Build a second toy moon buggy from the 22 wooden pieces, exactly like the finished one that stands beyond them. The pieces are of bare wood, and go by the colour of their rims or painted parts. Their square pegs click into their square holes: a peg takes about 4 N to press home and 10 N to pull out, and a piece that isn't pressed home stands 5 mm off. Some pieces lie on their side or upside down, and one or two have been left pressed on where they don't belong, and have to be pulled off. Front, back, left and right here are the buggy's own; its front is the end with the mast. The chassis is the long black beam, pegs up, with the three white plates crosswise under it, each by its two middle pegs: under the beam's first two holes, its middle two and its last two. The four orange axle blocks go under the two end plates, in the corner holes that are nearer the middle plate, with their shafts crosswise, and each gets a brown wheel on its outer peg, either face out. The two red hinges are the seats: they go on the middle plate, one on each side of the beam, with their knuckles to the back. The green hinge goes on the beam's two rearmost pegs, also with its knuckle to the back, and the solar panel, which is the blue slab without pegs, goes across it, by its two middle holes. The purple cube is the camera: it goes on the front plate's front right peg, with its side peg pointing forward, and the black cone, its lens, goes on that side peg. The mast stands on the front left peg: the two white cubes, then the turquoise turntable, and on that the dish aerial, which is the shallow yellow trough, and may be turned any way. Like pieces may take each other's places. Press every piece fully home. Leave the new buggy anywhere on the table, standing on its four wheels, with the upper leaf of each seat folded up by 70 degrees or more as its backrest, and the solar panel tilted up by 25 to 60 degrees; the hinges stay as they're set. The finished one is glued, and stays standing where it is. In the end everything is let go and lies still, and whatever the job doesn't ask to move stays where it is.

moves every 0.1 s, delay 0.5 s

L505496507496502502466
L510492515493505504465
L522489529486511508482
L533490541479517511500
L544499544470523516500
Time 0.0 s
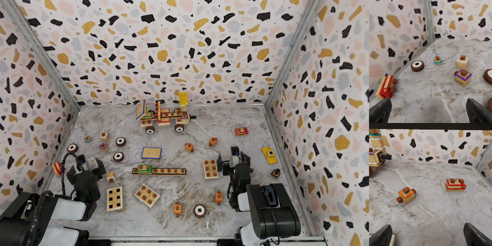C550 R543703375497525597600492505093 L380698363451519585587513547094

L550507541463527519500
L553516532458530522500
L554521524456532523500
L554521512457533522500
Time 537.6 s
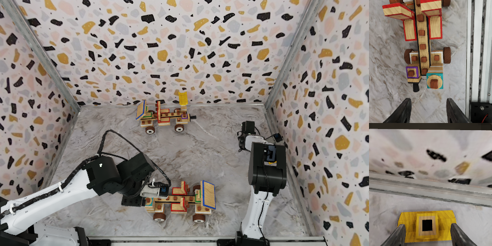C550 R596716384579560513517500401059 L457677318522597512491515402045

R497511498498498502500
R497509498498498502500
R498506499
R499503500500499501492
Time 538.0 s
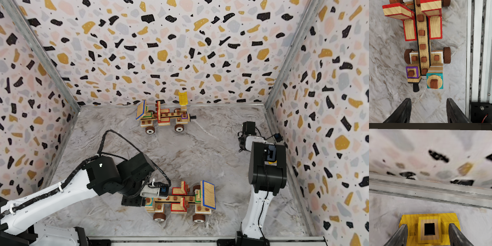C550 R596716384579559514517501402048 L457677318522597512491515402045

R500501501501500500492
R500500500500500500495
hold
hold
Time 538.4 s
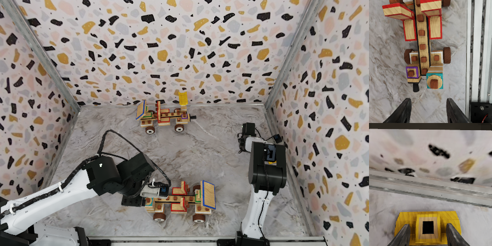C550 R596719384578561514519499402048 L457677318522597512491515401045

hold
R500500499500500500460
R500500499500500500460
R500500499500500500470
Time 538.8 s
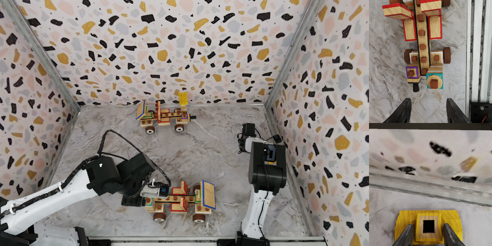C550 R595719384578561515519500402040 L457677318522597512491515401045

R500500500500500500470
R500500500500500500470
hold
hold
hold
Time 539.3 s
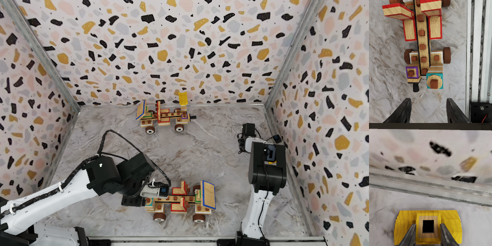C550 R595719384578561515519500402030 L457677318522597512491515401045

hold
R500490501 L504500502499496497527
R500480503 L507501504499491494527
R501459507 L514501509498482488514
R502438511 L519502514497474483500
R501413513 L523502518494467477500
R500397510504500500490 L526499521492461472500
R477407502505496511490 L528494523490459467500
R453425495506491522490 L530489525489458465500
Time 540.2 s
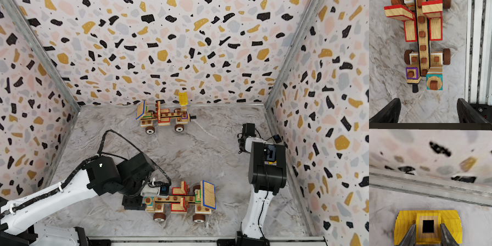C550 R595718384577562513520497402030 L459676318525596513497514401071

R428459487505487534490 L529486525487459463500
R409482486504485542490 L529482526486460462500
R401497484503485546490 L526480525484462460500
R400500483503487548490 L525476525483464459500
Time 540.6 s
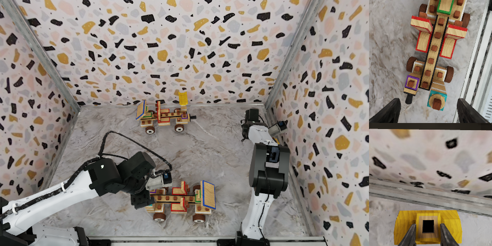C550 R596694390577562517520501402030 L465679322539591516532504405071

R400497479502489548490 L522472524482466457500
R399495473501491548490 L521469523481468456500
R400493467497491548490 L517466521480471455500
R400490463495492548490 L514464520479473454500
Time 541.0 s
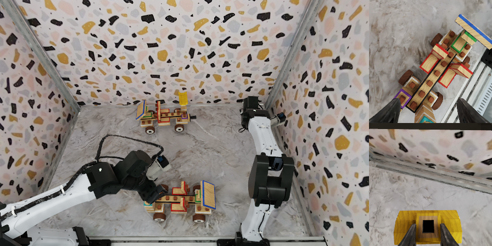C550 R574687387548583527531513406030 L471678328556579523563476426071

R404483458492492548490 L511465517481478458500
R406477453490492548490 L508466514484482462500
R410470448488492548490 L508476511489488468500
R413465444485492548490 L506487509492491474500
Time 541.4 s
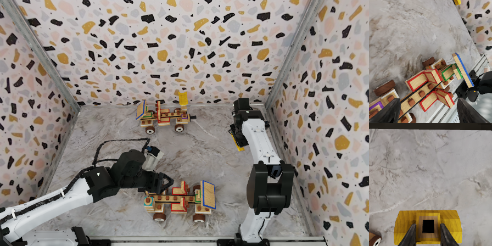C550 R546689381505595530532527409030 L476675333572562530569441459071

R421461442483491546490 L509493508497494481500
R430459442482491544490 L512494510500496486500
R443461448483492538490 L511491509503498490500
R454464453484493534490 L506491506504499493500
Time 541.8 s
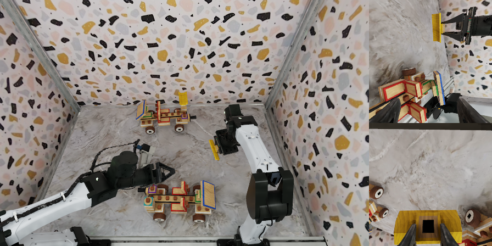C550 R521687369463591519526530408030 L478671337582545536552416487071

R466471465488495527490 L502490503504499494500
R475478473492496522490 L501490503504499495500
R483480483496497516490 L501492502504499495500
R487480489499497512490 L501492502504499495500
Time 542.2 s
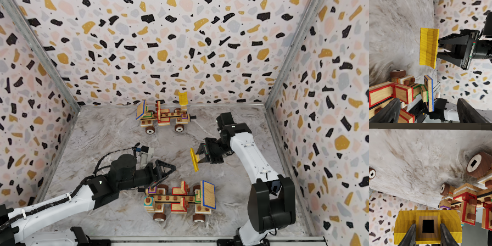C550 R501682354431572501523523405030 L480673339585538537543410495071

R490480493500498509490 L501494502503499496500
R491481493501498508490 L500494502503499497500
R492483492500498507490 L500494502502499498500
R493483492501498507490 L499497501
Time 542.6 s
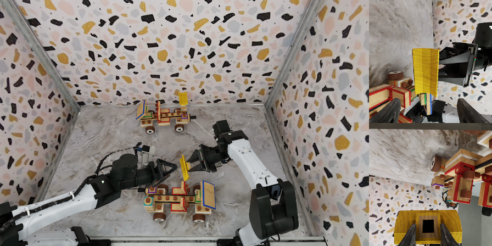C550 R494680346419558491521516404030 L481672340585536538541409495071

R494485493500498506490
R496490495500499504490
R498496498
hold
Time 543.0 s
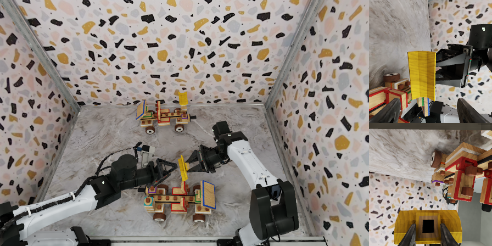C550 R493678346417556491521516404031 L481671340586533539538408493071

hold
hold
hold
hold
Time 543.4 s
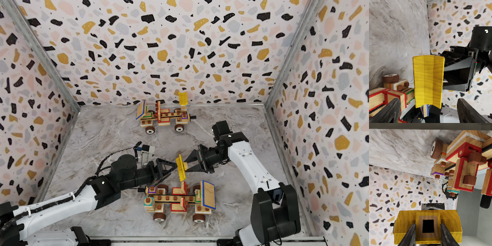C550 R492675344415551490522518404031 L481671340586532539538408493071

L503501500
L505501501
L510502504500501500500
L514503506
L517504508
L519499508
L519493508503501497500
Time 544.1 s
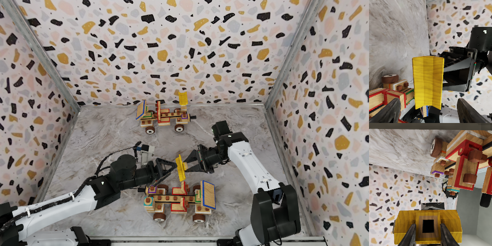C550 R491675344415551490522518404031 L481670340586532540538408493071

L518491509504500496500
L515491508503500497500
L514492508503500497500
L512491507503500497500
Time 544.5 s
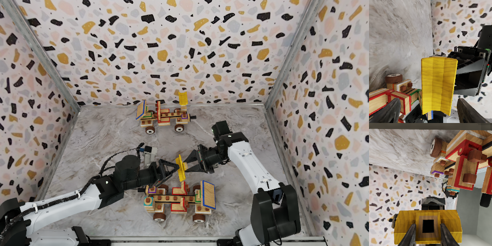C550 R491675344415551490522518404031 L483676341585536538540409495071

L512491506503500497500
L510491505502500497500
L509490504502501497500
L508490504502501498488
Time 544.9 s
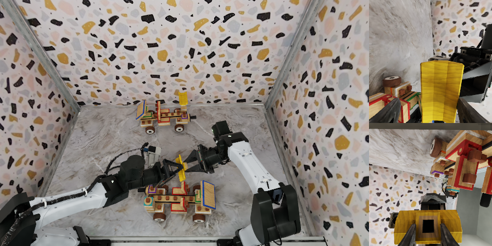C550 R491675344415551490522518404031 L486676342586535538540409494071

L508491504502501498488
L508491504502500498494
L505495503
L503497502
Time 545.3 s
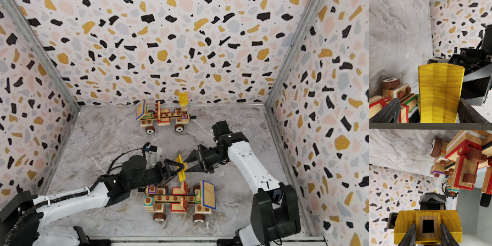C550 R491675344415551490522518404031 L487676342586534539539408493071

L502498501
L501498501500500500492
L501499500500500500492
L500500500500500500495
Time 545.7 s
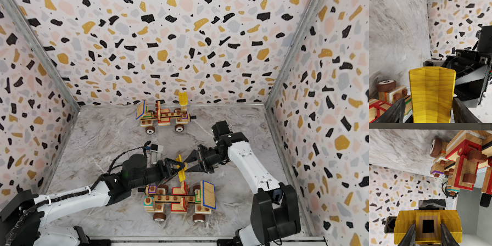C550 R491675344415551490522518404031 L489675343586532539538408492060

hold
hold
hold
L499502500500500500460
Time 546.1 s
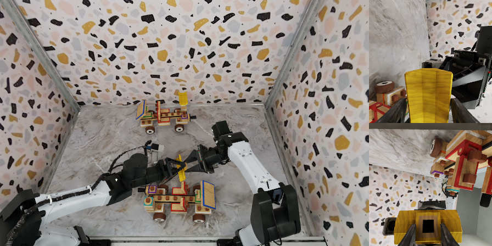C550 R491675344415551490522518404031 L489674344587531539537408491053

L499502500500500500460
L500500500500500500460
L500500500500500500460
L500500500500500500460
hold
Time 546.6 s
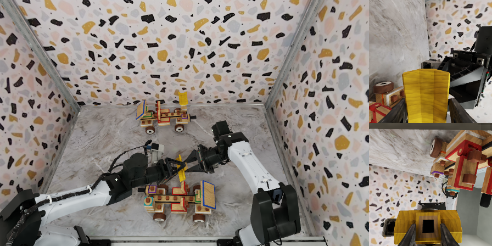C550 R492675344415551490522518404031 L489674344586532539538408492043

hold
hold
hold
R500500500500500500516
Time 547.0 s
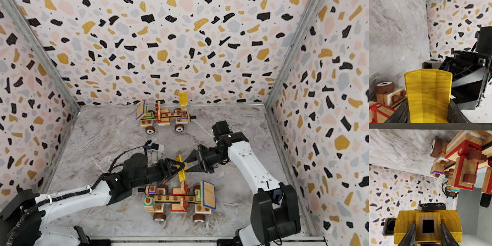C550 R492675344415551490522518404031 L489674344586532539538408492043

R500500500500500500516
R500500500500500500514
hold
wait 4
R505496500
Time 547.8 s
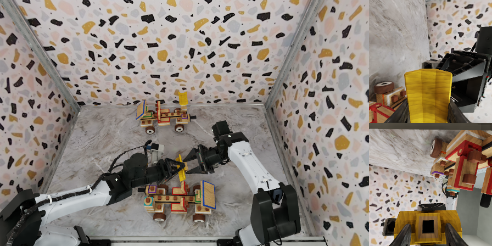C550 R492675344415551490522518404045 L489674344586532539538408492043

R510493501
R516490501
R522489502
R522487500 L492495496
R520484498498498500500 L484489492
R512474494502495498500 L483485489496500509490
R506467490507493495500 L486484486492500517490
R501480486516487487500 L485498480488500532490
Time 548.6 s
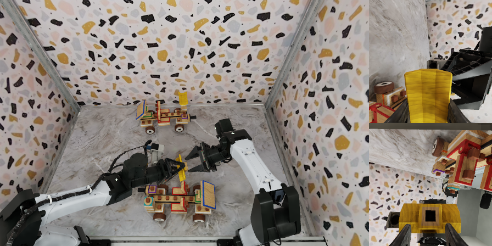C550 R496671346415552493521521404045 L489674344586532539538408492043

R499498483522482479500 L480513474485500543490
R498512483527478474500 L463531461483502553490
R501513488532478472500 L446545456481502561490
R506509496537478472500 L426544451483504565490
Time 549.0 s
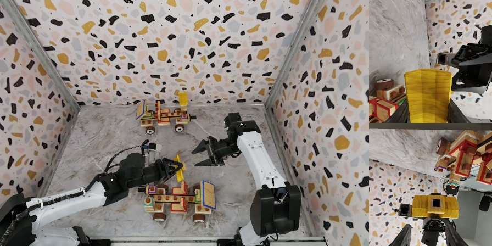C550 R500662348416553494523527407045 L487669342585535539541409493043

R507505503540478472500 L413532448485506565490
R508499510542479473500 L410523452488507559490
R508496515542480474500 L412518457489507554490
R508491518540483476500 L428530469491505543490
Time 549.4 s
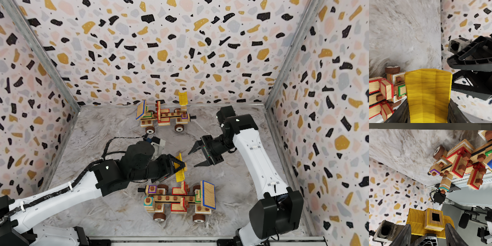C550 R498662342430571492549540422045 L487664335569565532569427499043

R507487519538485478500 L445541479492503533490
R506484519533488482500 L460541487494501523490
R505483519529491485500 L470537491495500517490
R504484518524494490500 L478522494497500512490
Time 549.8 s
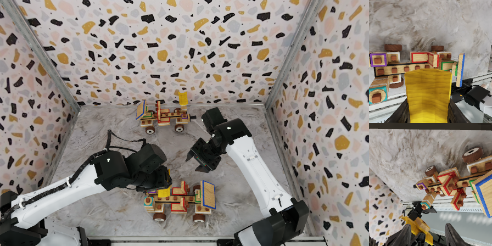C550 R498663340451587507576546454045 L471668322532592521595468498043

R503485516520496493500 L483512496499500509490
R502488513514498496500 L484508496499500508490
R501491510510499498500 L483508495498500509490
R500493509508500499500 L481508494498500509490
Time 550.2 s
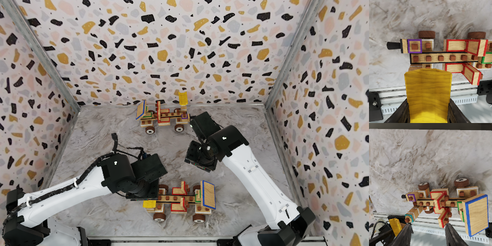C550 R499661342466590526590540482045 L462678318512598515599489497043

R499493508507500501500 L481508494498500509490
R498493507506501501500 L482507494498500509490
R498493506506501501500 L485504495498500507490
R498494505504501501500 L490501496498500504490
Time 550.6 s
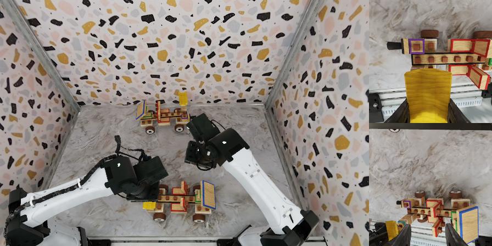C550 R500659344470589535593535490045 L462679319512598516599488497043

R499496504503501501500 L494501498
R500498502 L497501499
hold
hold
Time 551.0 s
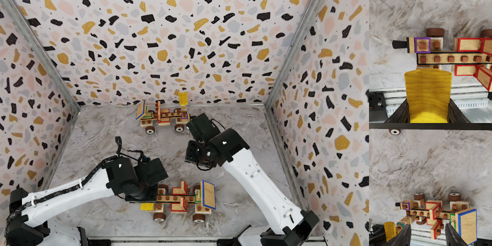C550 R500658345471588537593535491045 L459681318507599515600494497043

hold
hold
hold
L500501500500500500490
